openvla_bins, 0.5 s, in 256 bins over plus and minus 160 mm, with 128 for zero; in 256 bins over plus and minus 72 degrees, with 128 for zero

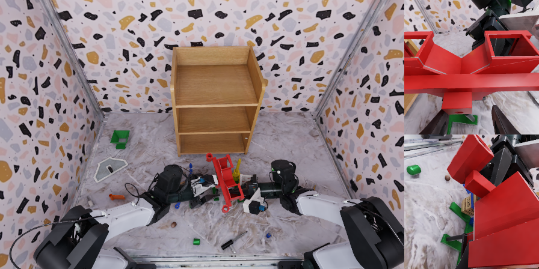R 111 207 812, -96 13 25, -20 -95 -24, 3. L 41 188 798, 88 -1 48, 26 85 -46, 49. Camera 883, 2 -64 -77

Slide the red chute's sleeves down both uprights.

128 128 128 128 128 128 0 130 130 130 127 128 129 136
